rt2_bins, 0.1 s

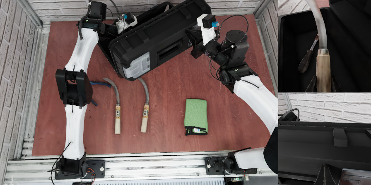R 461 -132 283, 77 61 -19, 62 -79 -2, 0. L 559 76 132, 17 -82 -55, -98 -20 -1, 23. Camera 10 50 915, 33 1 -94, -3 -100 -2

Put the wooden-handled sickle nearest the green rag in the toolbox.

0 128 128 128 128 128 128 255 128 131 120 141 126 128 255
